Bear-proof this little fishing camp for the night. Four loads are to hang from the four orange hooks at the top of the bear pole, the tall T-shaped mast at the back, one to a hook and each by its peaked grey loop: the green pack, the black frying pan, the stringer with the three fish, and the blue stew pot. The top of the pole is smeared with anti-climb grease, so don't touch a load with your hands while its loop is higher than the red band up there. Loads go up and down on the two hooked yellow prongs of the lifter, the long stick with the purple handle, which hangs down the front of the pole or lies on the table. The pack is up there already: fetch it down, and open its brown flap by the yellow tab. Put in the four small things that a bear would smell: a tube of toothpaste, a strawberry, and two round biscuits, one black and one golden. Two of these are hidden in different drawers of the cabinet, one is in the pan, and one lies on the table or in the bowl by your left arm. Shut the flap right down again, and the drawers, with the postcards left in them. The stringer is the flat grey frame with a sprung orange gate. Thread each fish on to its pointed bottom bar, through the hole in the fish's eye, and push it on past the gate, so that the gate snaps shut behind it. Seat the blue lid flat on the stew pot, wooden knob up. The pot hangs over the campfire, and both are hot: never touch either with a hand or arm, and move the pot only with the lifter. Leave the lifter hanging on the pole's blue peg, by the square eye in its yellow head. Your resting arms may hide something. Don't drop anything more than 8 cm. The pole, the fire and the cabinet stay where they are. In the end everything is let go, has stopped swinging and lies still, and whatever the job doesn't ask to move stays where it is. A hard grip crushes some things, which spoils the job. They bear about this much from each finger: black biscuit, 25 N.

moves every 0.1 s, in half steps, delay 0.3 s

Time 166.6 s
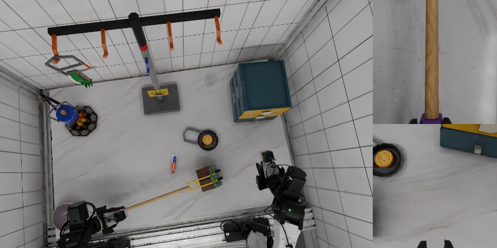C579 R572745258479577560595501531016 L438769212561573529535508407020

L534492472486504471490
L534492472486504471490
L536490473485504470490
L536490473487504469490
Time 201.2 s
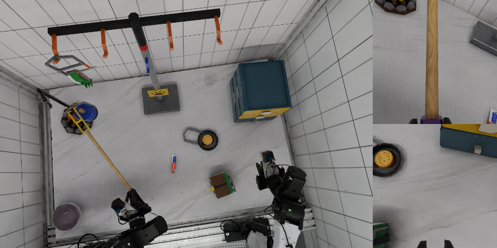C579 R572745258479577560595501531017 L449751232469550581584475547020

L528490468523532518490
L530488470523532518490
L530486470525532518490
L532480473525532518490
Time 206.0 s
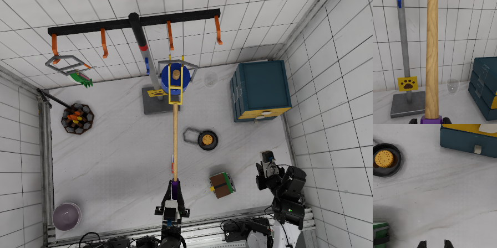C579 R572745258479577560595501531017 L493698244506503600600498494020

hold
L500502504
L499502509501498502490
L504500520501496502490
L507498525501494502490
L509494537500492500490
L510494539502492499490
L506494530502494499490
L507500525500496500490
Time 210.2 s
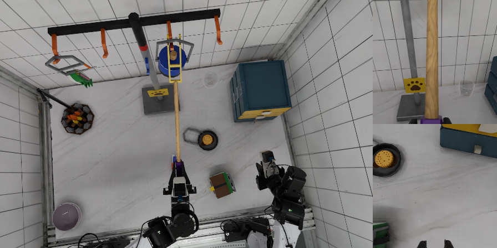C579 R572745258479577560595501531017 L495704259495506600600503505020

L480520485
L481522486498502505490
L484520487
L484518487497502503490
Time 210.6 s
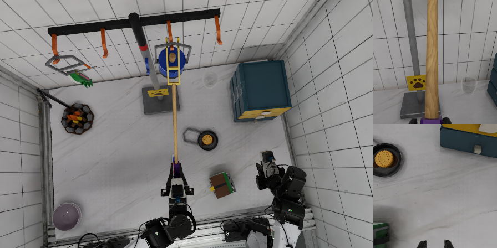C579 R572745258479577560595501531017 L493706258495506600600505505020

L484514487
L486512487497502503490
L486512488
L487512490
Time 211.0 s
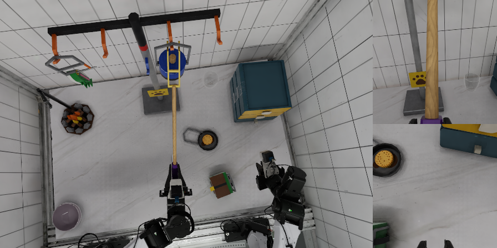C579 R572745258479577560595501531017 L492708257495507600600507505020

L487514490
L490512491
L490510491
L490508491
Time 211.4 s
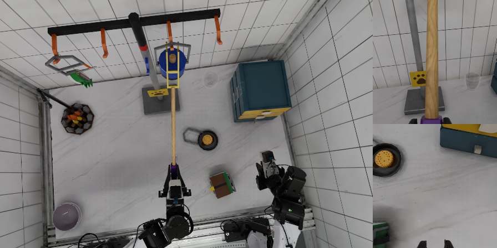C579 R572745258479577560595501531017 L491709256495507600600507505020

L492508491
L492506492
L496504495
L499506498
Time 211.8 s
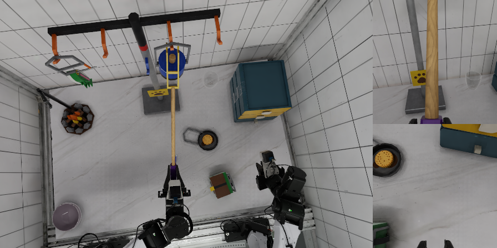C579 R572745258479577560595501531017 L490709256494508600600508505020

L502506499
L503506501
hold
hold
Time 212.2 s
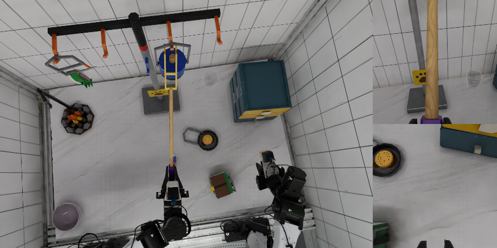C579 R572745258479577560595501531017 L489709255495508600600508505020

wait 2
L498502490
L496502480500504500490
L489500470
L487492460501508497490
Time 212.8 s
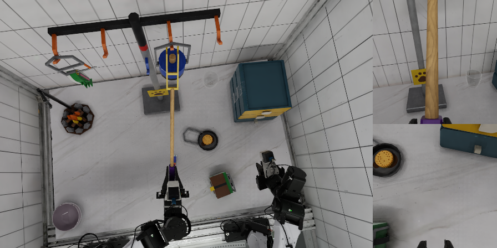C579 R572745258479577560595501531017 L489710255495508600600509504020

L491486469503506497490
L491490473501504497490
L495494478501504497490
L494500476
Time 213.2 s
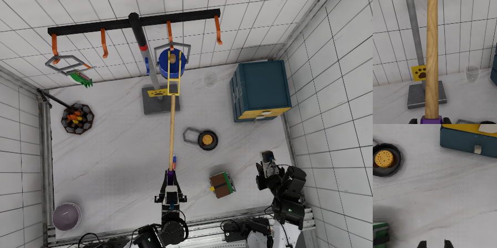C579 R572745258479577560595501531017 L488711251498509600600509501020

L494498481
L495494483502504499490
L495494483
L494496481502504499490
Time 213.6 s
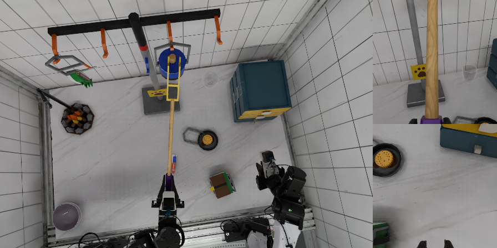C579 R572745258479577560595501531017 L487711248501509600600509499020

L496494480
L496492485
L498492490
L498492494
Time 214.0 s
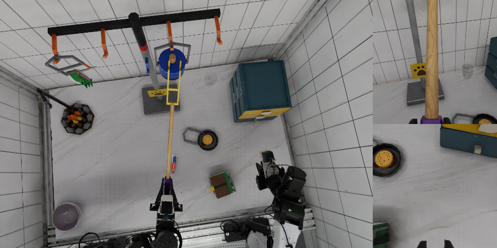C579 R572745258479577560595501531017 L486711245502509600600509497020

L498496496
L498496496
L498496496
L498494496
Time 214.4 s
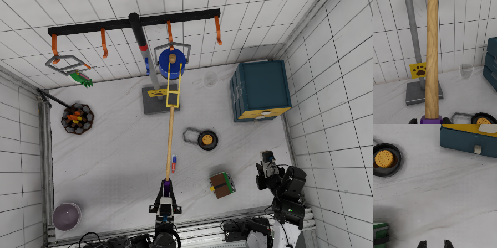C579 R572745258479577560595501531017 L486711244504508600600508496020

L497494499
L496496500
L498496501
hold
hold
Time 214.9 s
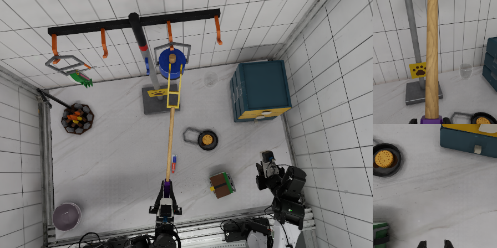C579 R572745258479577560595501531017 L486710243504508600600508496020

hold
hold
L494500481501506497490
L487502460500512496490
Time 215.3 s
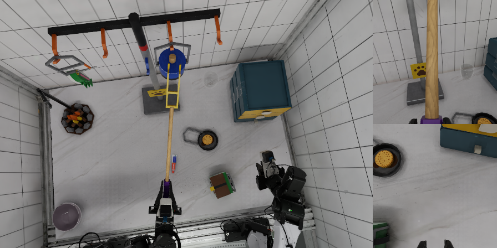C579 R572745258479577560595501531017 L485710243503508600600508496020

L480508443500516496490
L480508439502518495490
L478534444501516497490
L478556449499512498490
L471570458
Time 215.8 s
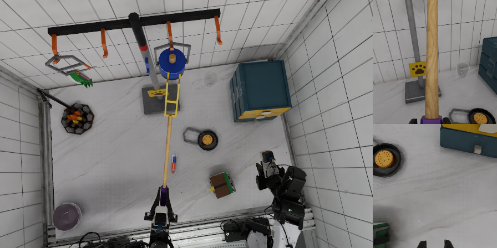C579 R572745258479577560595501531017 L483710237508507599599506491020

L465570463502500499490
L465554474502496495490
L456546478504490494490
L446542480505486491490
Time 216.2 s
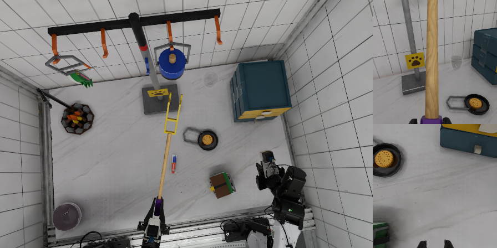C579 R572745258479577560595501531017 L478719228515507599598507484020

L439546479505484491490
L430546484504480494490
L425540489505476496490
L422538490505474496490
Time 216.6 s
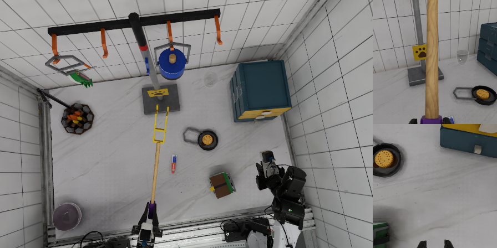C579 R572745258479577560595501531017 L470728224512505599599506488020

L418540492504472498490
L415538495504468498490
L420534497502470499490
L418532502501468502490
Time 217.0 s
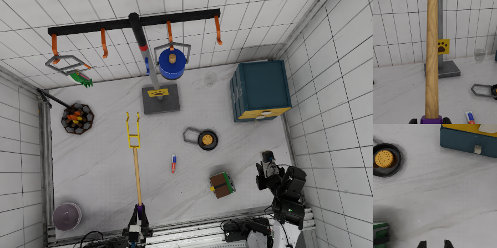C579 R572745258479577560595501531017 L459735221501502600600504499020

L413532509501466502490
L420534511499468503490
L423536513497468503490
L425534517494468502490
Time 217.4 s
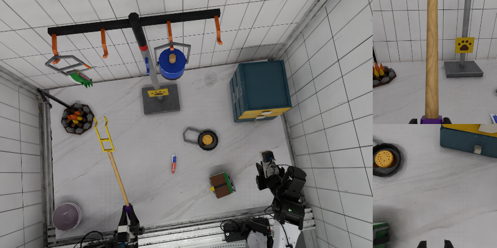C579 R572745258479577560595501531017 L446739221487500599599502513020

L441532514493476505490
L443540520490476507490
L444544526487478506490
L441548540484476503490
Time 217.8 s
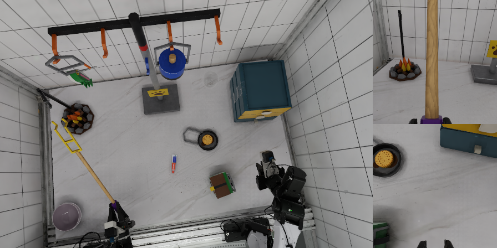C579 R572745258479577560595501531017 L433742223468501595595497532020

L450550550480478498490
L472552562475488493490
L491548571474494485490
L512542573475502478490
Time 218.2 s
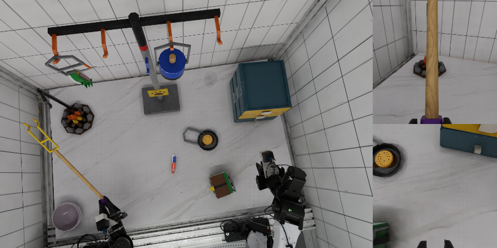C579 R572745258479577560595501531017 L421747226451504587587500549020

L522542571476506475490
L524540566482506473490
L522534560492502471490
L516530556495498474490
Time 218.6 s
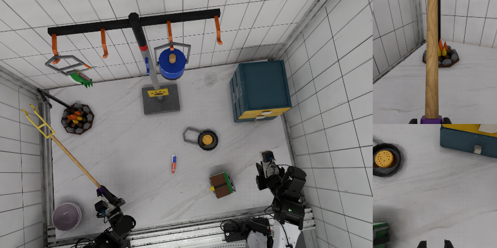C579 R572745258479577560595501531017 L417753236445517582583504555020

L509524557497494477490
L503516553497492484490
L499512548498492490490
L498512540498492494490
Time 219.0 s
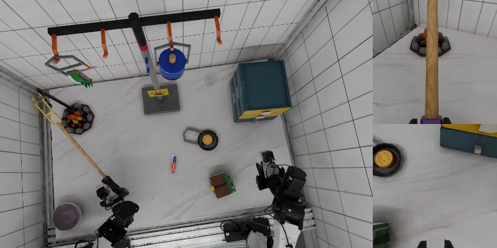C579 R572745258479577560595501531017 L420758245447528580583498556020

L495514533496492495490
L495510528497494497490
L495510524497494497490
L494512522496494500490
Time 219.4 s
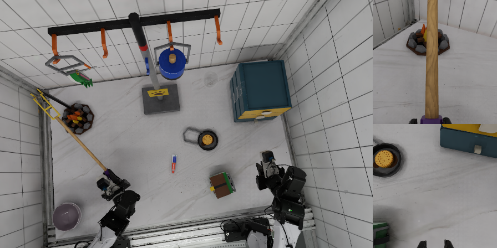C579 R572745258479577560595501531017 L420760252445531577581496559020

L494514522496494500490
L492512521496494500490
L492510517497494499490
L494506511
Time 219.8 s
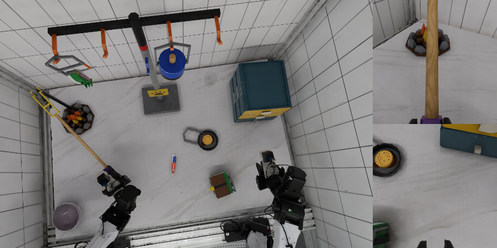C579 R572745258479577560595501531017 L420761255443532576579496561020

L497506508
L496506506
L496506506
L496506506
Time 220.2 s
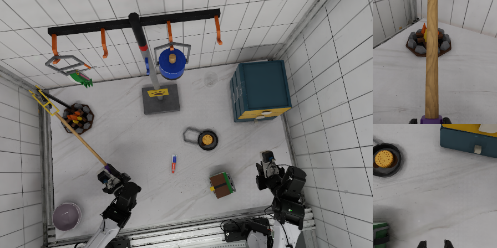C579 R572745258479577560595501531017 L419761256442532575578497562020

L495506504
L496506502
L497506499
L499506498
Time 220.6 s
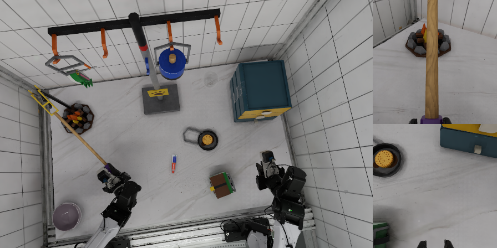C579 R572745258479577560595501531017 L419761257442532575578496563020

L499504498
hold
hold
hold
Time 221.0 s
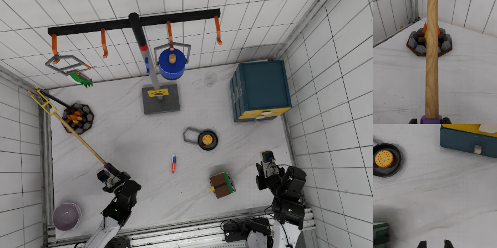C579 R572745258479577560595501531017 L419762257441533574577496563020

hold
L499506503498500501490
L497512503494500502490
L495516504494500502490
L496514506494500502490
L499512503
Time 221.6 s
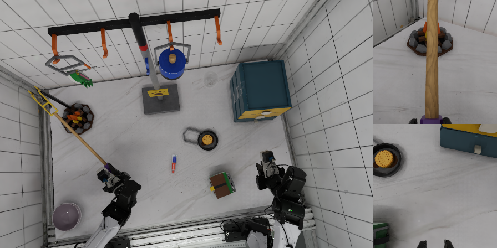C579 R572745258479577560595501531017 L419762257441533573577497563020

L500510500496500502490
L499510498496500502490
L498510496
L501508497
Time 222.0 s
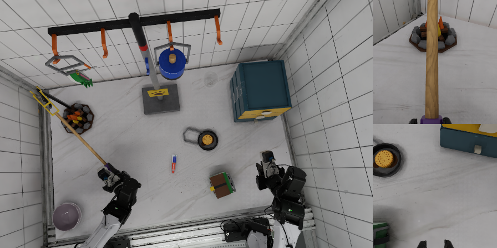C579 R572745258479577560595501531017 L418765257440535572577500564020

L499506498
L501504493498502501490
L504504489
L505504487498504501490
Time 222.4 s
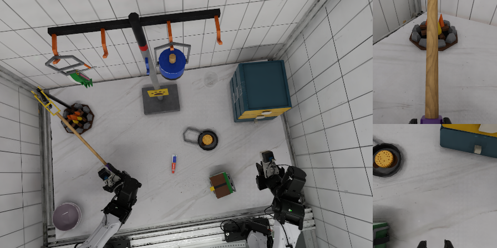C579 R572745258479577560595501531017 L418766257440535571577501564020

L505504482
L507502480498506501490
L508500477500506500490
L508498483500506500490
L507498486
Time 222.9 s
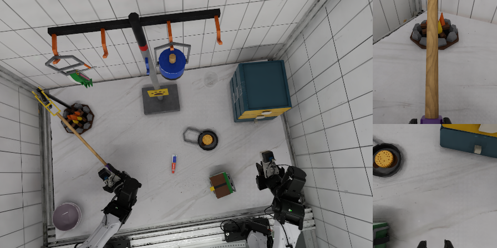C579 R572745258479577560595501531017 L417767256440536571577502564020

L506500489
L506500489
L507500491
L507502491
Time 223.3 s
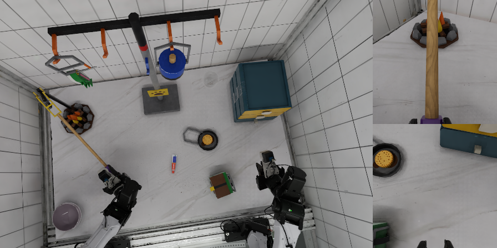C579 R572745258479577560595501531017 L418767255440536572577502563020

L505502491
L501504493
L500506496
L500506496
L501506497
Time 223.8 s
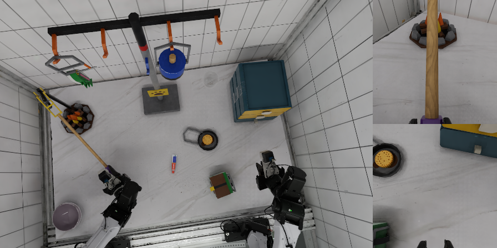C579 R572745258479577560595501531017 L418766255441536573578501562020

L501506497
L499506498
L499506498
L499506498
L499504498
L499504498
L499504498
L499504498
L499504498
L500504500
L500504500
L500506504
L500506511
L500506515498498501490
L502508519
L502508519498498501490
L501508517497498499490
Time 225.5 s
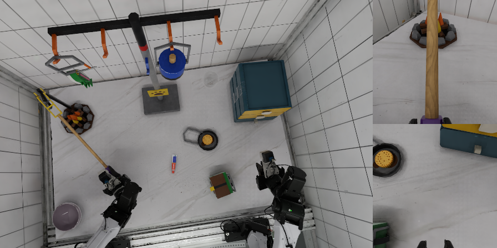C579 R572745258479577560595501531017 L418766254441535573578502562020

L499508513
L501510513495500498490
L500508511
L500508511
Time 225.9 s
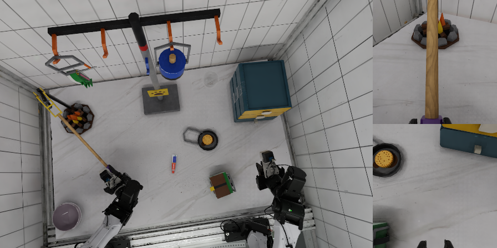C579 R572745258479577560595501531017 L418767255439534571577504564020

L502508506
L503508503497504497490
L504508500
L506508498
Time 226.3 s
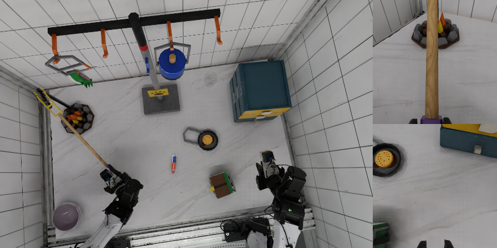C579 R572745258479577560595501531017 L418767256439535571577505564020

L504510494497504497490
L505510491497506497490
L506510489497506497490
L509510490497506497490
L508510494497506497490
L507510497497504497490
L508508499497504497490
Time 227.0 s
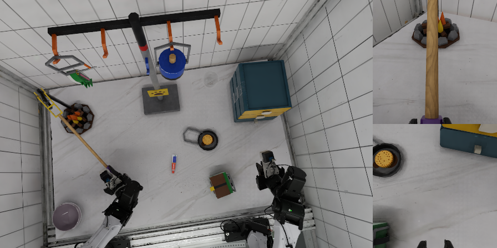C579 R572745258479577560595501531017 L418767254439534572577505563020

L506508499497504497490
L506508499497504497490
L506508499497504497490
L506508499497504497490
L506508499497504497490
L504508500497504497490
L504508500
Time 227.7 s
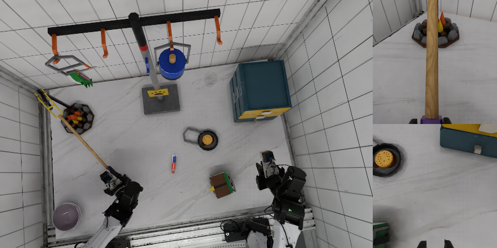C579 R572745258479577560595501531017 L418767254439534572577504563020

L504508500
L504508500
L503508501
L502506499
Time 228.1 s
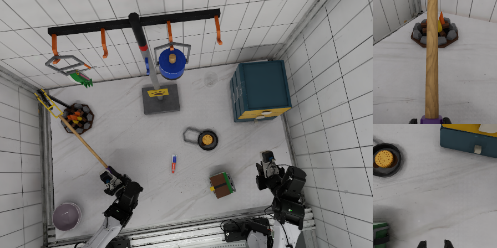C579 R572745258479577560595501531017 L419767254440535572578503563020

L502506499
L502506499
L503506501
L503504501
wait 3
